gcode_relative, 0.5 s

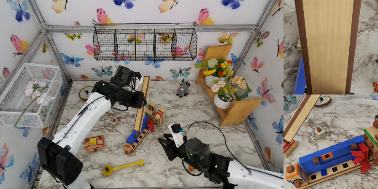R 210 -33 186, 69 64 -35, 61 -77 -19, 34. L 345 60 268, 36 -53 -77, -43 -82 37, 31. Camera -120 62 867, 65 0 -76, -1 -100 0

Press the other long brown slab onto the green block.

T1 G91 G1 X-4.7 Y-8.3 Z2.7 A-2.8 B-3.5 C2.4 S34.2
T2 G91 G1 X-26.1 Y8.0 Z-61.3 A22.1 B10.9 C-7.7 S15.2
